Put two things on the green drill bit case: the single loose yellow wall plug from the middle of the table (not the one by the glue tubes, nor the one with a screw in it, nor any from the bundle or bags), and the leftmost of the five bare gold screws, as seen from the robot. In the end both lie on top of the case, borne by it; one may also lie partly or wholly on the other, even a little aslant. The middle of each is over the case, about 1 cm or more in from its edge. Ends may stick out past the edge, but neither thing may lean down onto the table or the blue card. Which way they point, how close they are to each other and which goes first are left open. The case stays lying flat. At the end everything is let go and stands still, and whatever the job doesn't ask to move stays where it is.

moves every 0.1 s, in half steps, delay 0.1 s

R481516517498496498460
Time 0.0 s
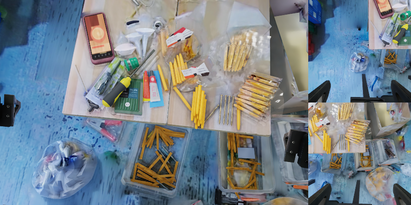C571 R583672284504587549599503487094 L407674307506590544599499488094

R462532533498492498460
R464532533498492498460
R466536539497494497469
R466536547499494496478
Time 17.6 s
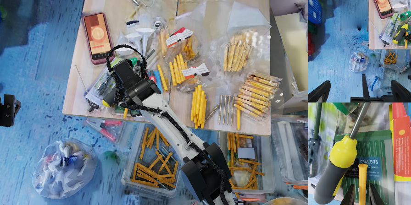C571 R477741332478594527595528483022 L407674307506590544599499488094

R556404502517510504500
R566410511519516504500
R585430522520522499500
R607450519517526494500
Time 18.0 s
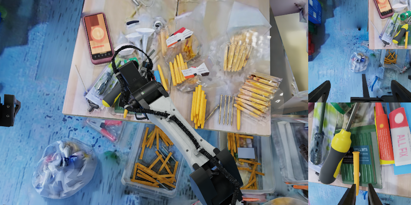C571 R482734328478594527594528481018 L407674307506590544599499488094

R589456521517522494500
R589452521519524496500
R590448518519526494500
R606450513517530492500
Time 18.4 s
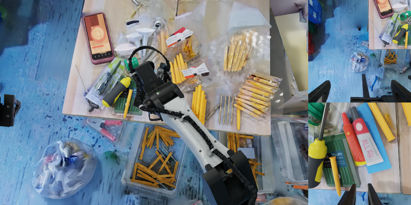C571 R494734327484595529593524472018 L407674307506590544599499488094

R588448519517526494500
R594452517515526493500
R597456513511528493500
R610460504508530490500
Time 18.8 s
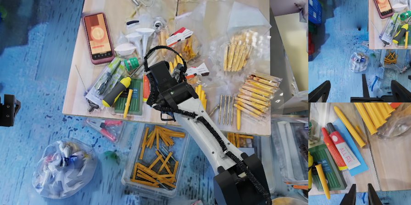C571 R506732327490595530590521463018 L407674307506590544599499488094

R595460503508526492500
R598460498504524491500
R603462491500524492500
R618466485496526491500
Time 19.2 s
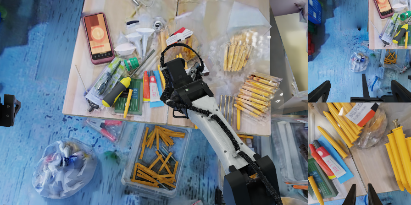C571 R516731329495595531586520453018 L407674307506590544599499488094

R601468483498522492500
R598472481496520493500
R589478477497516495500
R589482477495516495500
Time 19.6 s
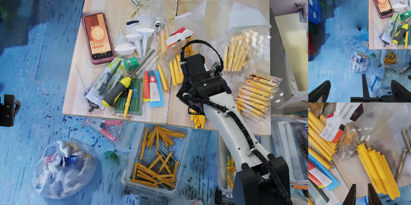C571 R529731328499596527581517444018 L407674307506590544599499488094

R585482478495514495500
R563476481497510497500
R545484480
R534492480
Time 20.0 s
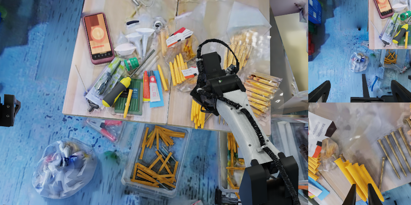C571 R539732328502597523576514437018 L407674307506590544599499488094

R532496480500498500500
R530490489
R530486495506498501500
R526488496506498501500
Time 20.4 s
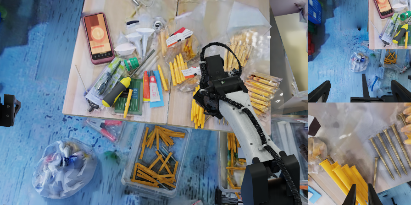C571 R541735325502598519576511436018 L407674307506590544599499488094

R524492497506498501500
R524490499509498502500
R522486499508498500500
R520482499508498500500
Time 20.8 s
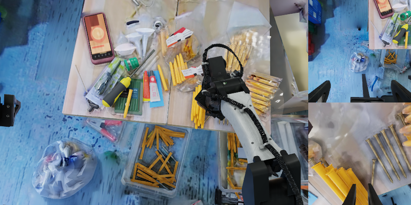C571 R543737324502598518576510436018 L407674307506590544599499488094

R517476502508498500500
R517476502508498500500
R516476500508500500500
R516476500508500500500
R517476502508500500500
R517476502508500500500
R517476502508500500500
R517476502508500500500
R517476502508500500500
R515476501508500500500
R508478500508498498500
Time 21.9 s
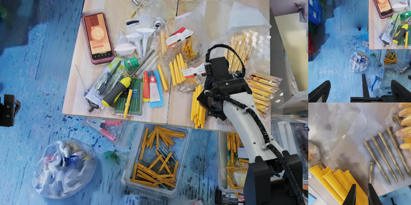C571 R544737325501598519576511436018 L407674307506590544599499488094

R502488502
hold
R502502498
R502502498
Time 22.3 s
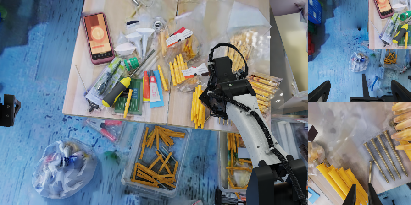C571 R545734325501598522576513437018 L407674307506590544599499488094

hold
hold
hold
hold
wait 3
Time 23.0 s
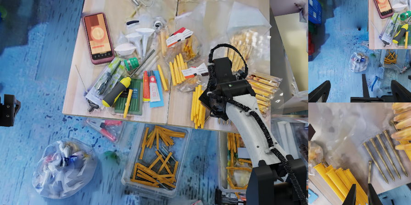C571 R545735325501598522577513437018 L407674307506590544599499488094

hold
R504502499498500498500
R506510499
R505514497496502499500
R507520496493502497500
R509526496493502497500
R511530495491502498500
R513536495489504498500
R515540494489504496500
R515544494487504497500
R515550493487504497500
R514556491485502497500
R512560491483502496500
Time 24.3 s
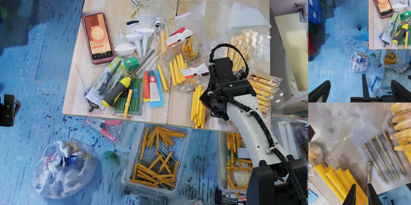C571 R545735325501598521576513437018 L407674307506590544599499488094

R512562489483502496500
R512562489483502496500
R510556490485502497500
R512556489485502497500
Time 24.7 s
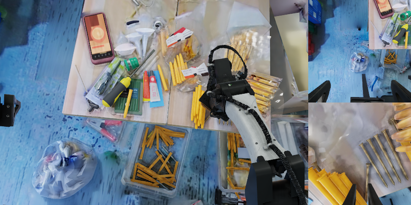C571 R546738324502598519577511437018 L407674307506590544599499488094

R511558487483502498500
R511562485483502496500
R511564485483504496500
R511562485483504496500
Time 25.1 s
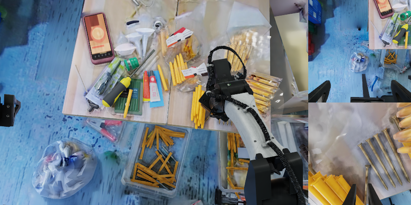C571 R546740324502599517577509436018 L407674307506590544599499488094

R511562485483504496500
R511562483483504496500
R511560483483504496500
R511560483483504496500
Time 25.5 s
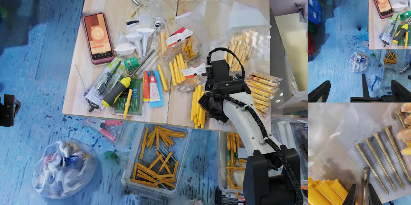C571 R546743323503599514577507436018 L407674307506590544599499488094

R511560483483504496500
R512562483483502496500
R512560483483504496500
R500500500500500500500
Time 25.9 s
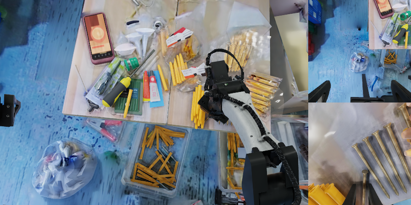C571 R546745323503599513577506436018 L407674307506590544599499488094

hold
R500500500
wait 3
R502500498498500500483
R502500498498500500483
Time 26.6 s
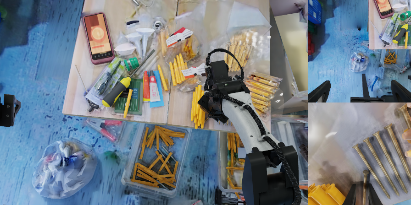C571 R546745323503599513577506436012 L407674307506590544599499488094

R500500498500500500495
hold
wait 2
R500500498498484500497
R500498498498468500497
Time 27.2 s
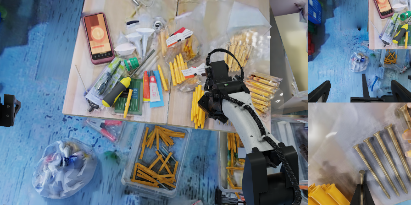C571 R546745323503599513577506437004 L407674307506590544599499488094

R500496500500456500497
R500496500500448502497
R500492500499448504497
R498490500499448504497
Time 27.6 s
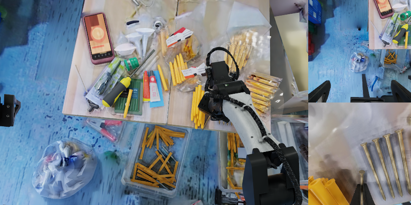C571 R546745322502599513588504453004 L407674307506590544599499488094

R498474502501464506497
R497454503503476505497
R491418506508486508497
R485390506511490512497
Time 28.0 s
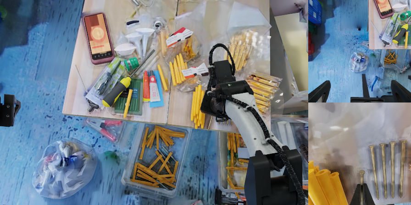C571 R547742323501599515595504470004 L407674307506590544599499488094

R456406512514492515497
R427434515512492516497
R408470511508492517497
R417492505501494514497
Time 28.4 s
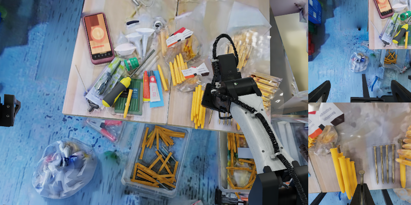C571 R543728325497597524596509474004 L407674307506590544599499488094

R414500510502496516497
R414502520502498518497
R401506527505498521497
R413512524503498520497
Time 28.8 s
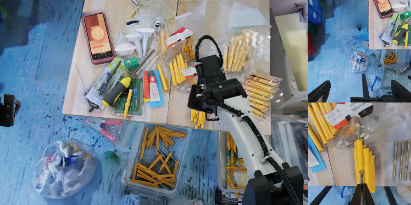C571 R532726325493596525597513479004 L407674307506590544599499488094

R409524525501498520497
R406528528498498519497
R391526533499496521497
R408524527498496519497
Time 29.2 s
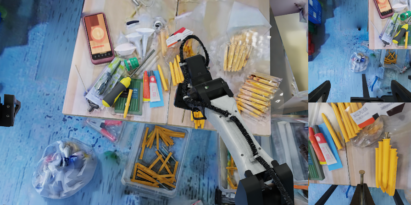C571 R520727327487595527597518483004 L407674307506590544599499488094

R407524525496498519497
R407526525494498520497
R393526527495496522497
R409530515492496518497
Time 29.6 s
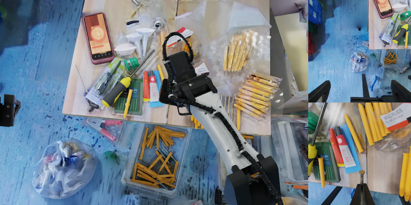C571 R509726330480594529596525486004 L407674307506590544599499488094

R410536508489496517497
R416536511487496515497
R416538511487496515497
R423542503484496512497
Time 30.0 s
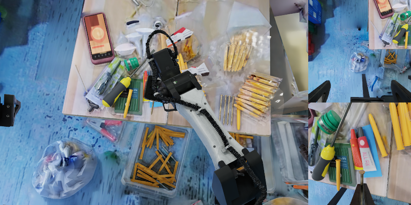C571 R497727334474592529595530489004 L407674307506590544599499488094

R441542493484498510497
R451544493483500508497
R461548491483500506497
R462550494485500506497
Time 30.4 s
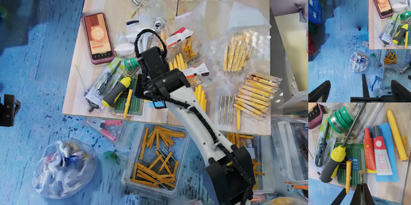C571 R490728335471592528594533491004 L407674307506590544599499488094

R463552492485500506497
R465552490485498506497
R465548492485498506497
R466546494485498506497
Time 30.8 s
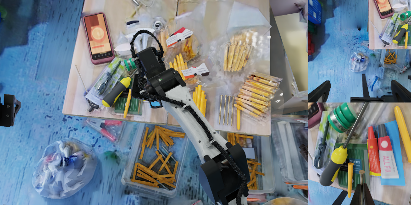C571 R488731335471592526594533490004 L407674307506590544599499488094

R467546491487500505497
R471544488487500505497
R475542487486500503497
R477542489486500503497
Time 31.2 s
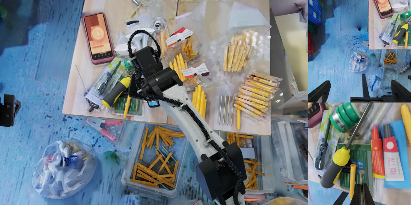C571 R486732335470592526594533490004 L407674307506590544599499488094

R479540490486500503497
R481540488487500505497
R481538488487500505497
R481538490487500505497
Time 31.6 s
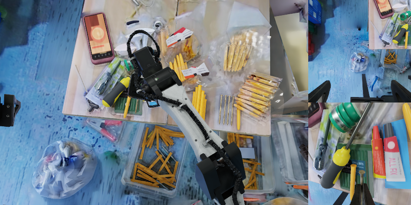C571 R485732335470592525594533490004 L407674307506590544599499488094

R481538490489500505497
R481538490489500505497
R481538490489500505497
R481538490489500505497
R481538490489500505497
R483536489488500503497
R486528493492500502497
R489508498
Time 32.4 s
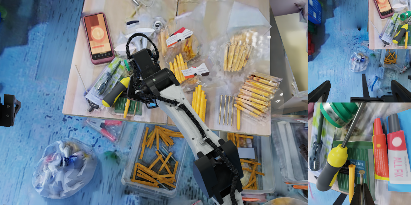C571 R484737334470593521594533488004 L407674307506590544599499488094

R494492501
R497490503
R497490503
R497490503
R497490505
R497490505
R497490505
R497490503
R497490503
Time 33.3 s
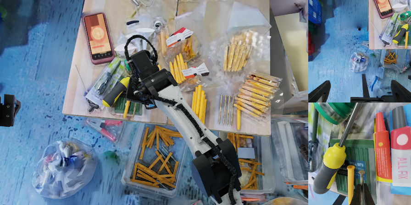C571 R483738334469593520594533488004 L407674307506590544599499488094

R498492502
R498494502
R498494502
R498494500
hold
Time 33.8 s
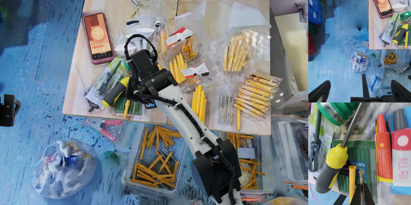C571 R483737334469593520593534488004 L407674307506590544599499488094

hold
R498502498
R497508497498498500497
R495512495496498499497
R497518495
R499524494
R500524492495498497497
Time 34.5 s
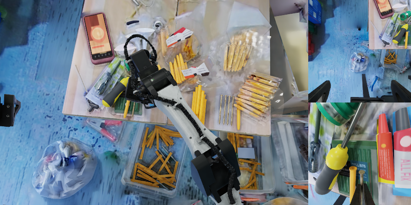C571 R483738334469593520593534488004 L407674307506590544599499488094

R502526491495500497497
R502532491493500495497
R502534491493500495497
R504534491493500495497
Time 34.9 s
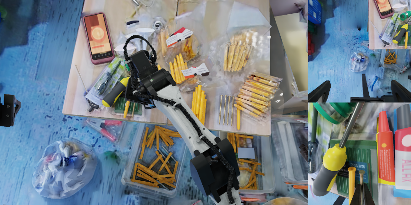C571 R483740334469593519594533488004 L407674307506590544599499488094

R505526493495500497497
R503522493495500497497
R500500500500500500497
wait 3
R500498500500500500514
R500498500500500500510
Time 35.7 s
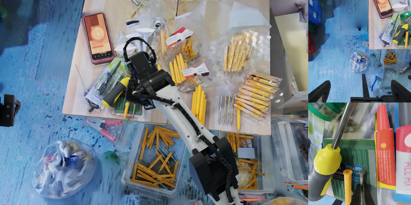C571 R483742333470594518594533488005 L407674307506590544599499488094

R500496500500500500507
R504496501
R502482502504500499500
R501470504506500501500
R501450506509500504500
R500430508513500505500
R508410498518502498500
R516390490522504489500
